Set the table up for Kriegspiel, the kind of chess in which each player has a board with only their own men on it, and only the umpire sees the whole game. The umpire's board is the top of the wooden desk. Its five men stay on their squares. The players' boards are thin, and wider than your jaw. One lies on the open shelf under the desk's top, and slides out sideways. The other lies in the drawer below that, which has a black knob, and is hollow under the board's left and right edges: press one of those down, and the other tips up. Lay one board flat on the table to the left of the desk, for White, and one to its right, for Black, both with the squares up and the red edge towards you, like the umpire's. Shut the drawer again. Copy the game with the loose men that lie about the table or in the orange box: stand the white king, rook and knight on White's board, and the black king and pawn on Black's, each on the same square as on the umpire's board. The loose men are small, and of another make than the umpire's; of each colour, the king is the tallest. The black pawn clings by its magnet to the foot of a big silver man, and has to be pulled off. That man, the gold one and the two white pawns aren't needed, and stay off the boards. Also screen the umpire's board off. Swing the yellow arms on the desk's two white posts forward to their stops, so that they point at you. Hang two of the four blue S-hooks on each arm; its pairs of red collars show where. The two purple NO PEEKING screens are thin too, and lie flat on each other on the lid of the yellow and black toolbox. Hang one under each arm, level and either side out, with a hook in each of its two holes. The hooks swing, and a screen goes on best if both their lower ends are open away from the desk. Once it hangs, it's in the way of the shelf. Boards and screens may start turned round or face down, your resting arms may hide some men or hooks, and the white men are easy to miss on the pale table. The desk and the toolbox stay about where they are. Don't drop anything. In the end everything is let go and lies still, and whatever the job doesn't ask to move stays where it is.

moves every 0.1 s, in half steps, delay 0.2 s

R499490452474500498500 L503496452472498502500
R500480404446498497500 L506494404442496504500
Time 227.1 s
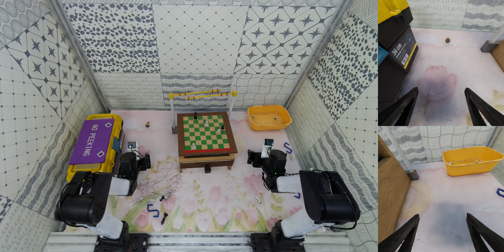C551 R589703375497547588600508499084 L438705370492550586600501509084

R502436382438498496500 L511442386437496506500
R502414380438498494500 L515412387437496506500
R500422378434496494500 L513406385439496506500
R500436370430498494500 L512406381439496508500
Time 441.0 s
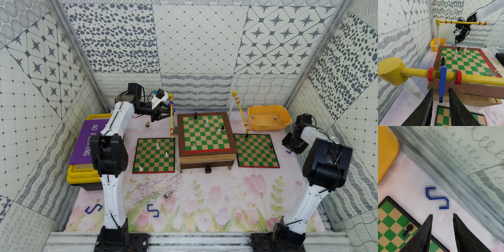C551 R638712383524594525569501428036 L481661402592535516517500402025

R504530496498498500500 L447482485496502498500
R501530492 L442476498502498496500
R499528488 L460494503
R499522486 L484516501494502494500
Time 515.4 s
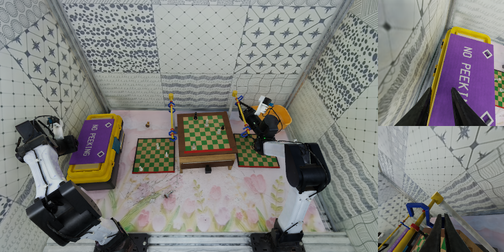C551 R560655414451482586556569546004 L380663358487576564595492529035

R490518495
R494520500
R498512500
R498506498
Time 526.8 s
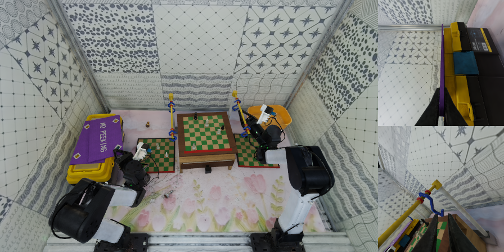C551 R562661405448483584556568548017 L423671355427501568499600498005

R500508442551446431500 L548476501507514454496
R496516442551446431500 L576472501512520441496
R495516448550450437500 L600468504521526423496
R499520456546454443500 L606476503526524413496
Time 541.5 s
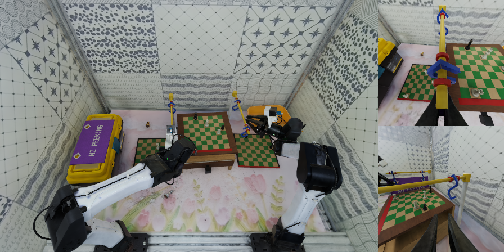C551 R568662395412495546547500589017 L486662359493550586600500508005

L498496500
hold
hold
hold
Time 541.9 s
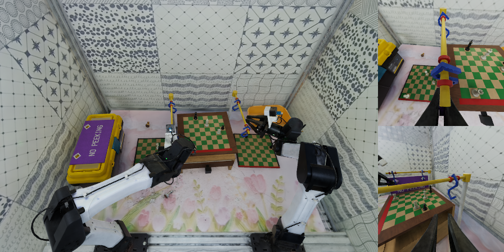C551 R568662395412495546547500589017 L485661359493550586600500508005

L498500502
L498498502504500498496
L496502502
L496504502
L496510500
L498516498
L498518498
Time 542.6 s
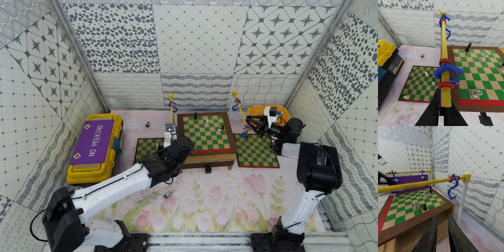C551 R568662395412495546547500589017 L485660359493549587600500508005

L498518498
L498520498500498502496
L498520496
L498520498
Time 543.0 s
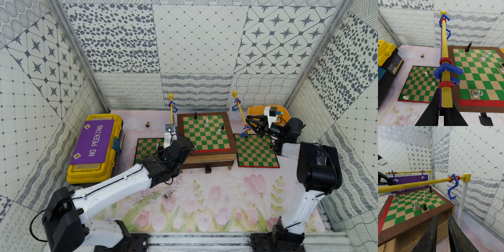C551 R568662395412495546547500589017 L485661359494549587600499508005

L498520498
L496518498
L498518498
L498518498
L498516498
L498512500
L498510500
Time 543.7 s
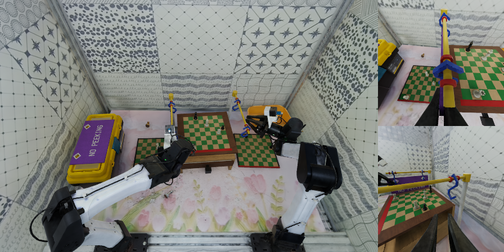C551 R568662395412495546547500589017 L485662359493548587600500508005

L500506500
L500506500
L500506500
L500504500
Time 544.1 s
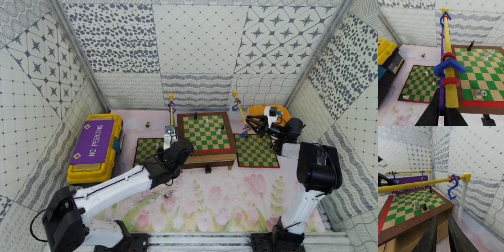C551 R568662395412495546547500589017 L484663359492548587600500509005

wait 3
L502502500
L506502500500502500496
L508504499
L508502499
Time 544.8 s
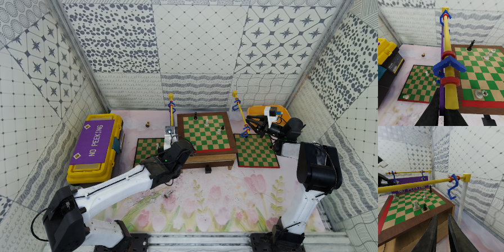C551 R568662395412495547547500589017 L484663359492548587600500509005

L508504499
L510504499502504500496
L510504499
L510504499
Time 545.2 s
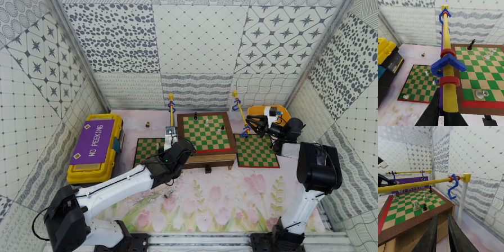C551 R568662395412495547547500589017 L485664359492549587600501509005

L510502499
L510504497
L508504497
L508502497
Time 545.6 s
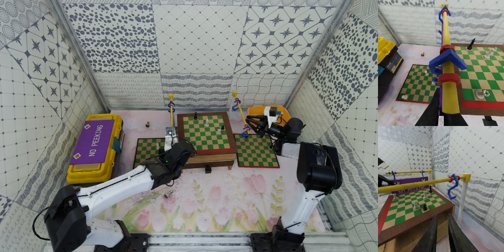C551 R568662395412495547547500589017 L485665359492548587600500509005

L506498498
L506498498
L506498498
L506498498
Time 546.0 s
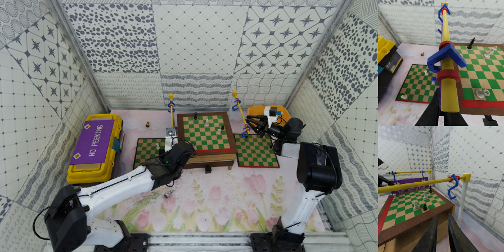C551 R568662395412495547547500589017 L485666359492548587600500509005

L506498498
L504498498
hold
hold
hold
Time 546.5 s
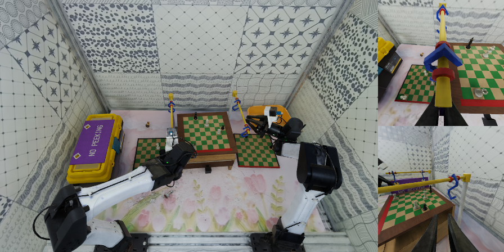C551 R568662395412495547547500589017 L486665359493548588600500508005

hold
L500500500498500500514
L500500500498500500511
L500500500498500500508
hold
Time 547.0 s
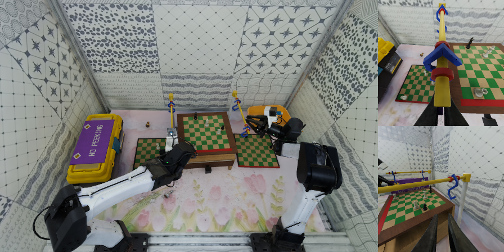C551 R568662395412495546547500589017 L486665359493548588600501507011

hold
hold
hold
hold
L497492486500498500500
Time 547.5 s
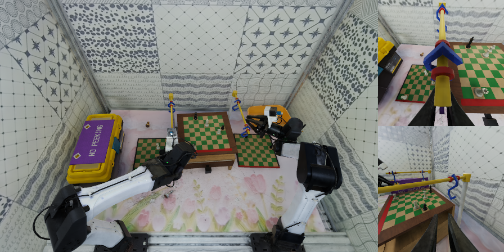C551 R568662395412495547547500589017 L486666359493548587600501507015

L490486469498494502500
L491480459
L489470455
L492462461504496496500
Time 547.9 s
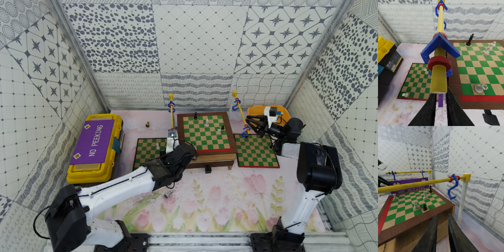C551 R568662395412495547547500589017 L486666356492550586600503507015

L498462466506498494500
L497472480506498496500
L493480490504498496500
L488486497
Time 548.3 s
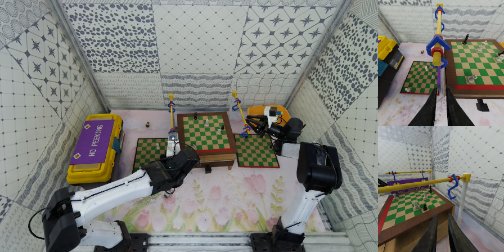C551 R568662395412495547547500589017 L488662351494550586600502506015

L490486497
L490486499
L490486499
L492488499
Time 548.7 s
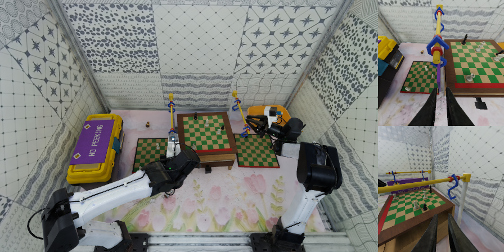C551 R568662395412495547547500589017 L488662350494550586600501506015

L494492500
L496498500
hold
hold
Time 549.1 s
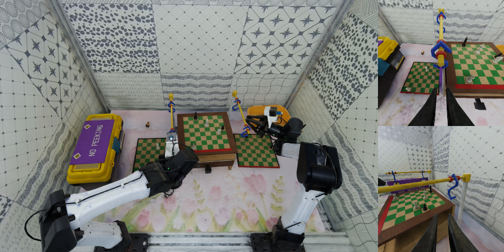C551 R568662395412495547547500589017 L487660350494549587600500507015

hold
L465500480492504501519
L432500460482510503519
L400500462476514500510
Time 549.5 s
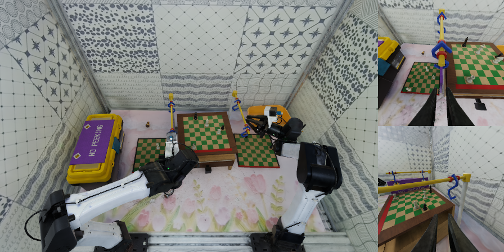C551 R568662395412495547547500589017 L486660350494549587600500507019

L384510472472516502500
L382526500468514506500
L391534519465516508500
L393536539466516506500
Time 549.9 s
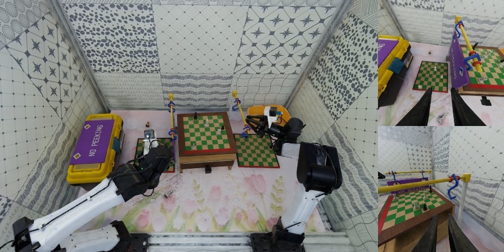C551 R568662395412495547547500589017 L468653346495552585599495509034

L396528551470516502500
L396514559478516497500
L395504569484516493500
L391504571489516491500
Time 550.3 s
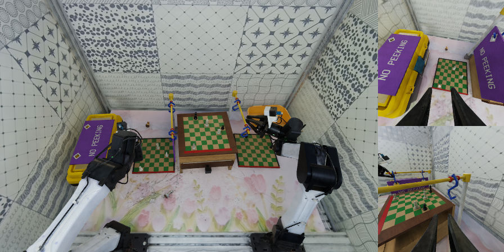C551 R568662395412495546547500589017 L441657353485564575598500520034

L389504575491516489500
L385504575495516490500
L381506573497514488500
L379510568499514488500
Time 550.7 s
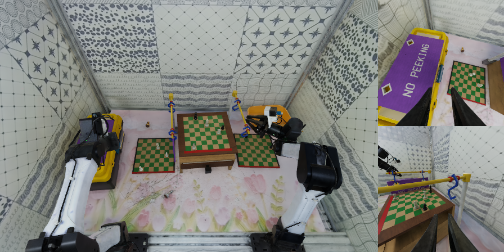C551 R568662395412495547547500589017 L416658362481572567596500527034

L378514564499512488500
L394520555501512490500
L409524548501512490500
L440524536503512490500
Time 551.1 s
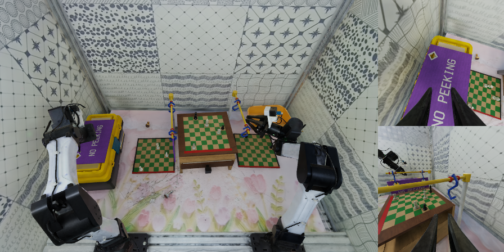C551 R568662395412495547547500589017 L391660371482575563595497531034

L456522529503510492500
L483516521503510492500
L499508518504510494500
L507504516504510494500
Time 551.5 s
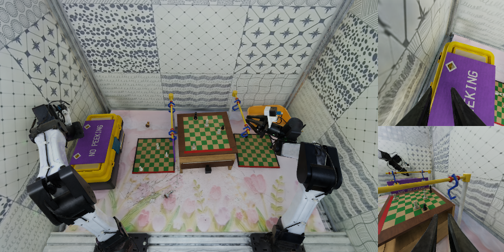C551 R568662395412495547547500589017 L378664374482577561594495533034

L507506514504510494500
L507506514504510494500
L507504514504510494500
L505504512504508496500
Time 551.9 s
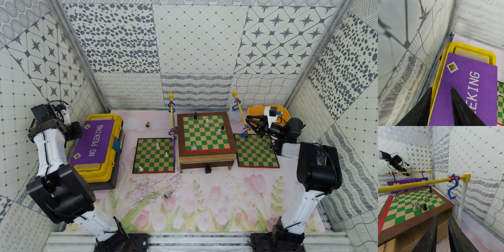C551 R568662395412495547547500589017 L378664375483577562595495532034

L501504508502504496500
L500500504
L498500504
hold
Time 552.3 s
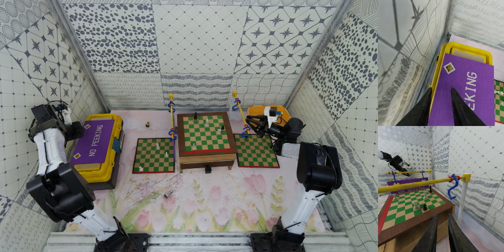C551 R568662395412495547547500589017 L379665376487577563596492529034

hold
hold
L496508506504500504500
L493516510506498504500
L496528506
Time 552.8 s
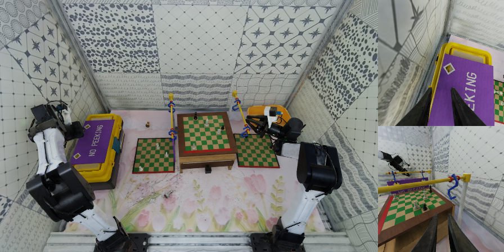C551 R568662395412495547547500589017 L379665376488576563596492528034

L500538498
L504538494496498498500
L505534492
L505524492
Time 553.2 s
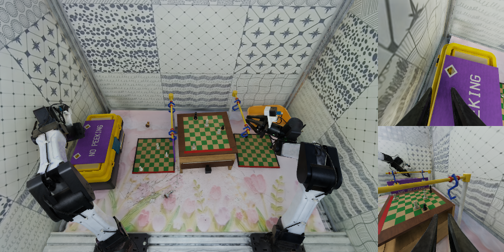C551 R568662395412495547547500589017 L378668377487575565596493528034

L505524492
L505516492
L502514494
L516512495
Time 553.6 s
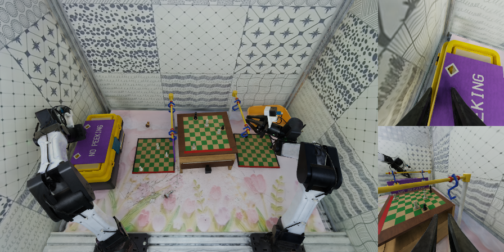C551 R568662395412495547547500589017 L378670377487575565596493528034

L530510496498496500500
L542506497
L548498497
L552498495
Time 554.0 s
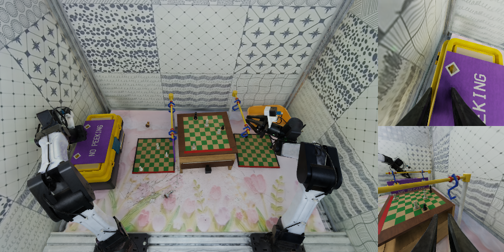C551 R568662395412495547547500589017 L379671377487575564595492529034

L548498495
L547498493498496500500
L547500493498498498500
L535500492
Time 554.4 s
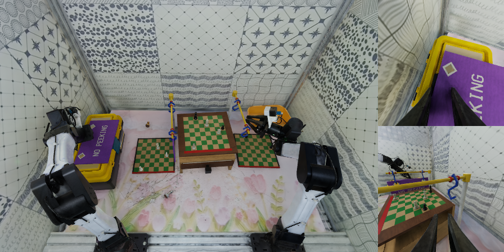C551 R568662395412495547547500589017 L386671378487575565596492528034

L521500491
L513500491
L511500491
L511490483494498500500
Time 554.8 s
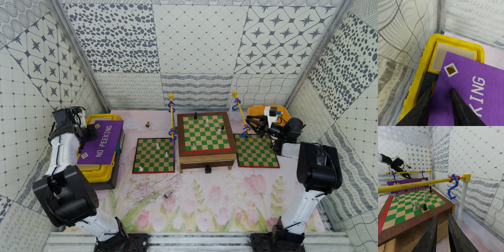C551 R568662395412495547547500589017 L390671379488575565596491528034

L511480479490498497500
L501464486494498500500
L492446497500498502500
L492452501
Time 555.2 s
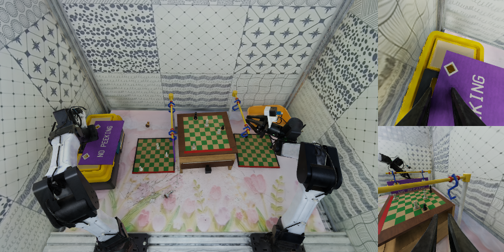C551 R568662395412495547547500589017 L391671377488577563595491529034

L494468500
L496486496
L496490496
L494486498
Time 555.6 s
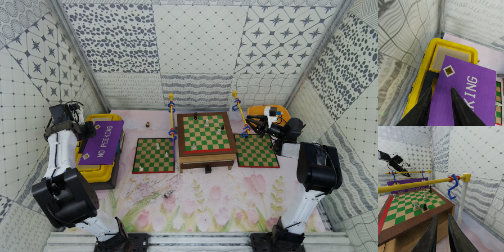C551 R568662395412495547547500589017 L391666377488576563595492529034

L494486500
L494486500
L496492500
L498496500
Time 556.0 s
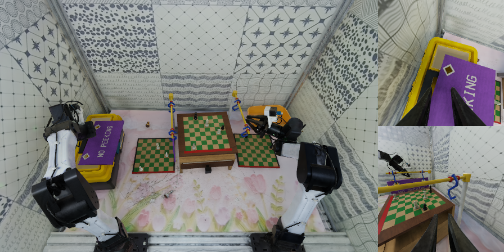C551 R568662395412495547547500589017 L391665377488577563595492529034

hold
hold
hold
hold
